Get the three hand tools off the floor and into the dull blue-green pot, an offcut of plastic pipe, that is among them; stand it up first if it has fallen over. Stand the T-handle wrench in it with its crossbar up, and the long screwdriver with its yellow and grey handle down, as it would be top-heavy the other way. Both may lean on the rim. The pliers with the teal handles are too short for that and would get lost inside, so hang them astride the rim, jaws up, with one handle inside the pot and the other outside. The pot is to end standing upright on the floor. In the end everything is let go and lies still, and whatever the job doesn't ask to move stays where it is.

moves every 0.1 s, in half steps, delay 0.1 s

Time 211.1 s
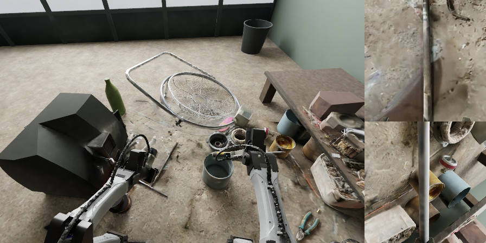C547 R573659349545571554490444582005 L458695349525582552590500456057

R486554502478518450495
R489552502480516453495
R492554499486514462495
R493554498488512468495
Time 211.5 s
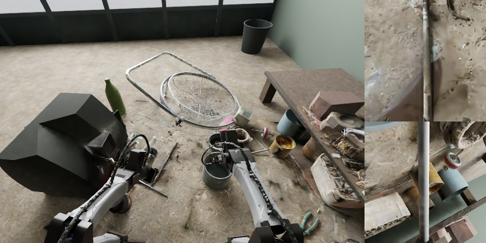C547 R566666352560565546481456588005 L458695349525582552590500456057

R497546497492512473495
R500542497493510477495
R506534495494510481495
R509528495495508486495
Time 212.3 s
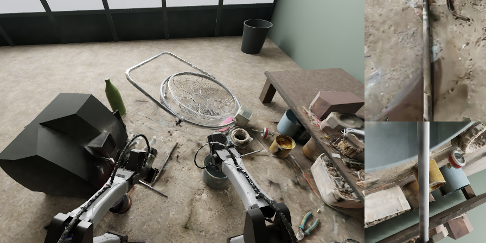C547 R563672353568560542479461590005 L458695349525582552590500456057

R512520492496506490495
R510518494496506490495
R510518494496504490495
R510518494495504491495
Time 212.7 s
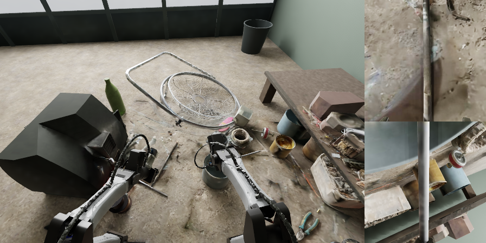C547 R563672353568560542479460590005 L458695349525582552590500456057

R510518494495504491495
R510516494495504491495
R510516494495504491495
R510516494495504491495
R510518494495504491495
R510516494495504491495
R510516494495504491495
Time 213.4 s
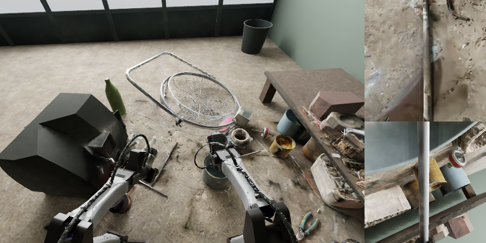C547 R563672353569559542479460590005 L458695349525582552590500456057

R509514492495504491495
R509514492495504491495
R509514492495504491495
R509514492495504491495
R509512492495504491495
R509510492493502492495
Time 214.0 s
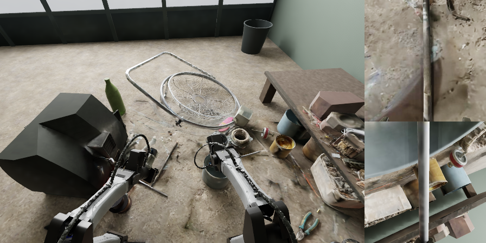C547 R563673353569559542480461590005 L458695349525582552590500456057

R509506492495502494495
R509506492495502494495
R509506492495502494495
R509506492495502494495
R509506492495502494524 L502510506
R509506492495502494524 L504520510
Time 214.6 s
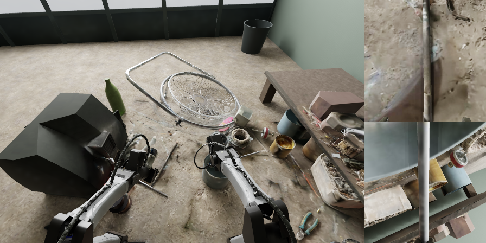C547 R563674353570559541480461590007 L458695349525582552590500456057

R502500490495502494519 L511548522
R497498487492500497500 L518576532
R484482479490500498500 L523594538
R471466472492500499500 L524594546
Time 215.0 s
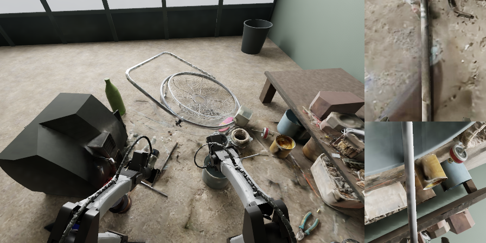C547 R564673353572557541481460589028 L459703351525583550589500455057

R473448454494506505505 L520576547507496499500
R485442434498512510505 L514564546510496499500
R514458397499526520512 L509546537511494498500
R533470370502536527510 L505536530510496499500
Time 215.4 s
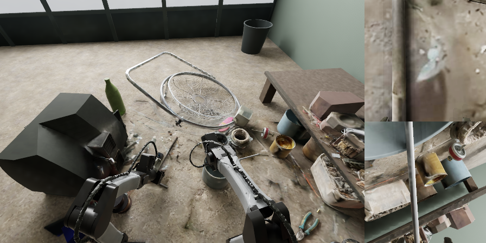C547 R559667349571558540484458589034 L462717356525584548589499455057

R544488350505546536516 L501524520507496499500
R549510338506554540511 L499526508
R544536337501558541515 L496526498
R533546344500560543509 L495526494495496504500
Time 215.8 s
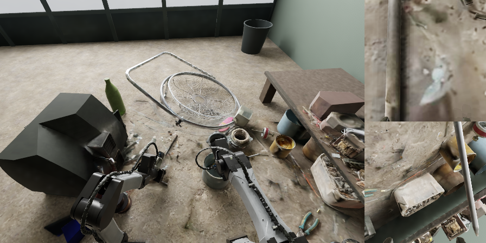C547 R566662330570565530511449585054 L464718360527580554589500455057

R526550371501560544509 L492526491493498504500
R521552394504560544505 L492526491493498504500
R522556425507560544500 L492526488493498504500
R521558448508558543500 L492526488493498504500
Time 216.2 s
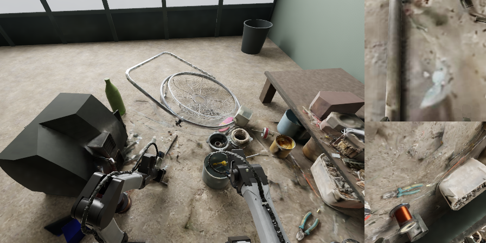C547 R573668312564576513546449573065 L464718360527579555590501455057

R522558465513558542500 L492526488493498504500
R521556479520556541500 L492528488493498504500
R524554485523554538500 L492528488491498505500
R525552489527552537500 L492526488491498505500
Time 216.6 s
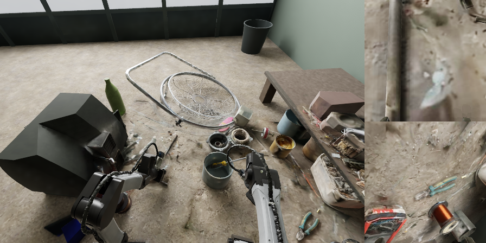C547 R580676306553585499575454548065 L464718360527579555590501455057

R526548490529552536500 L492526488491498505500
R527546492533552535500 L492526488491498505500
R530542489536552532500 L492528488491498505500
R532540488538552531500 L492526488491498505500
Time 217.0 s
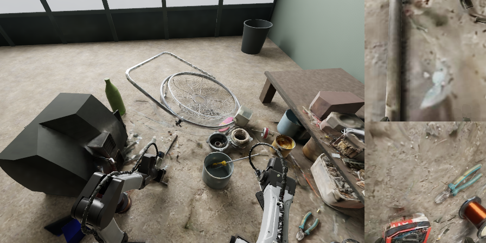C547 R588682302541591497590460514065 L464718360527579555590501455057

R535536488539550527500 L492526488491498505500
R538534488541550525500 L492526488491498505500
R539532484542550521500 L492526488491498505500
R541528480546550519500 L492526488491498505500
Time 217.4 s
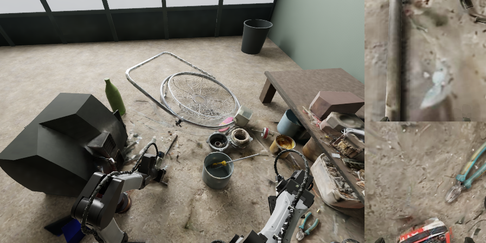C547 R597688296532595500592468478065 L464718360527579555590501455057

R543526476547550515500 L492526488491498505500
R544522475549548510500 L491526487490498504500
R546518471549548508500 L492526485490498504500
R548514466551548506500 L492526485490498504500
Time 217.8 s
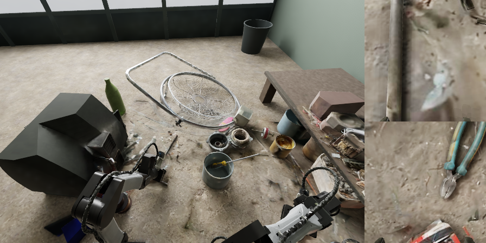C547 R606692288530595508581479445065 L464718361526579556590502456057

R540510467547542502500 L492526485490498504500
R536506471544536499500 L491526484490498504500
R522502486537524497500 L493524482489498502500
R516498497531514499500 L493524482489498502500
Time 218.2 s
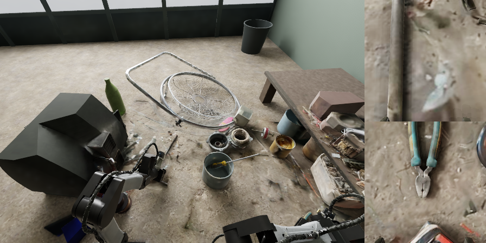C547 R613694277534593515562490422065 L464718361526579556590502456057

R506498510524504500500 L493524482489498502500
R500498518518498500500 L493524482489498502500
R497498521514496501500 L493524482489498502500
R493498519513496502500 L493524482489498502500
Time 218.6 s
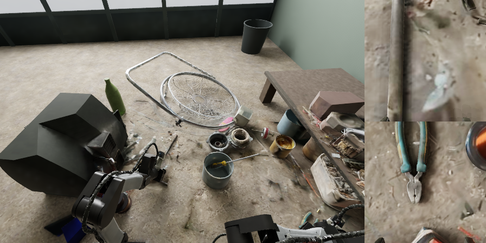C547 R616694276537591519557494418065 L464718361526579556590502456057

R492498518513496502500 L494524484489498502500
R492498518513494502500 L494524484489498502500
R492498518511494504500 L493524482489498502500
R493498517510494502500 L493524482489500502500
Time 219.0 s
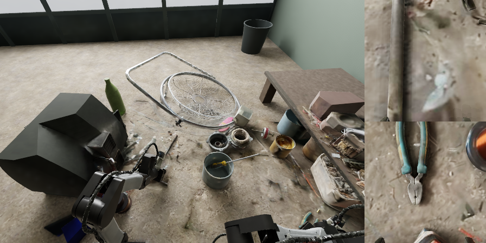C547 R616694276537591520557495418065 L464718361526579556590502456057

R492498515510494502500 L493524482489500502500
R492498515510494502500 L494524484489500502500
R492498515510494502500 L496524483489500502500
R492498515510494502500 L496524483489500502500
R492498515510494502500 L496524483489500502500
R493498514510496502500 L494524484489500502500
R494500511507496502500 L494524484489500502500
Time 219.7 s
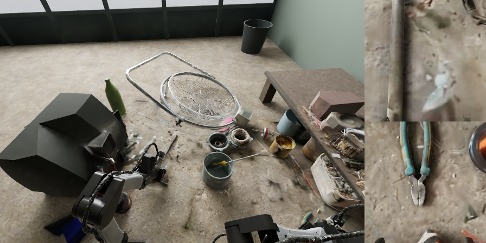C547 R616694277537590522557497418065 L464718361526579556590502456057

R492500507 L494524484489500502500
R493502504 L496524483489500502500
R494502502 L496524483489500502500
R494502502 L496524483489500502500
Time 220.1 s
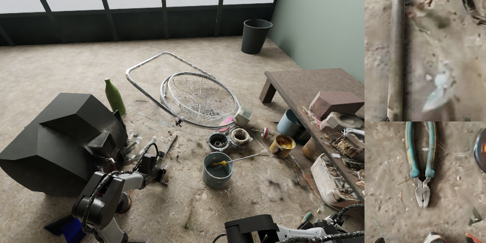C547 R615694278536590525558499419065 L464718361526579556590502456057

R496500501 L494524484489500502500
R496500501 L493524482489500502500
L494524484489500502500
R496500501 L496524483489500502500
R496500501 L496524483489500502500
R496500501 L496524483489500502500
L494514484490500504500
L495504486491500502500
L496480493493500501500
L496456498494500502500
L492436515493500504500
L492414536494500502500
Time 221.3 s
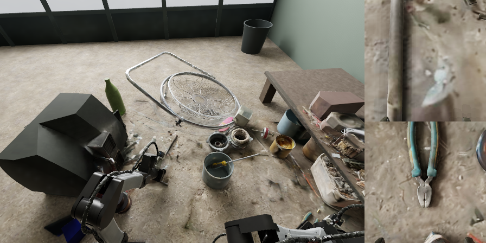C547 R615694278536590525559499419065 L463717360525582552590501456057

L493428559493500504500
L487456562488498505500
L488508547487500506500
L492550533484502506500
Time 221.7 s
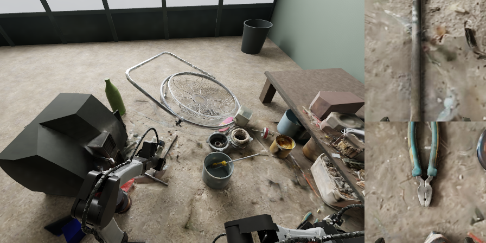C547 R615694278536590525559499419065 L464708370523583551591501458057

L497562521488502505500
L501548526
L502522533507502499500
L504506539514502498500
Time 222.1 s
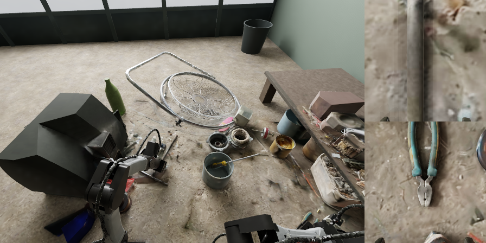C547 R615694278536590525559499419065 L463720370520589541591499458057

L502510530511502498500
L499512520507502499500
L498512510
L495514504
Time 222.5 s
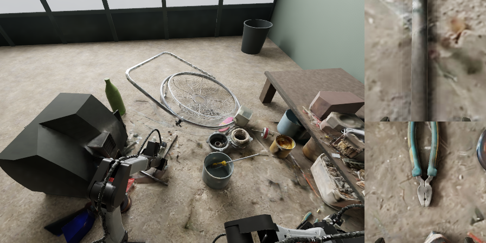C547 R615694278536590525559499419065 L464720374521586546591500458057

L494514502
L493514501
L494514500
L493514498
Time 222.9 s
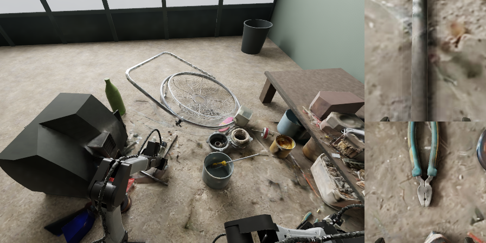C547 R615694278536590525559499419065 L465720375522586547591500458057

L493514498
L493514498
L493514498
L493514498
L493514498
L492512497
L492512494
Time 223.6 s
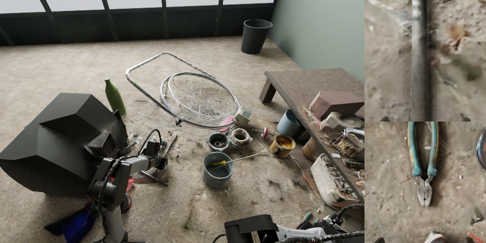C547 R615694278536590525559499419065 L465720375522585548590500457057

L492512494
L492512494
L492514494495500504460
L492514494495500504460
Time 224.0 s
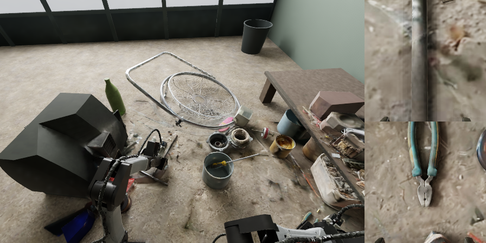C547 R615694278536590525559499419065 L465720376523585548590500457048

L492514491494500502461
L491514487493500504482
L491514487491500502490
L492514485491500502490
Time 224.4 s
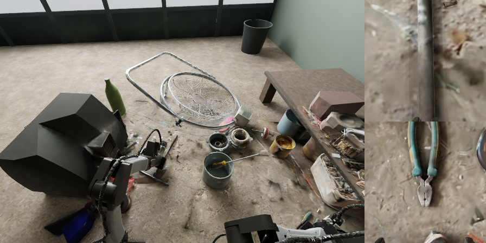C547 R615694278536590525559499419065 L465720376522584549590501457011

L491514487493500504490
L497490497498500501490
L501468507504500499490
L506426516509502498490
L511382525514502495490
L516344515520510499490
L521312508526518499491
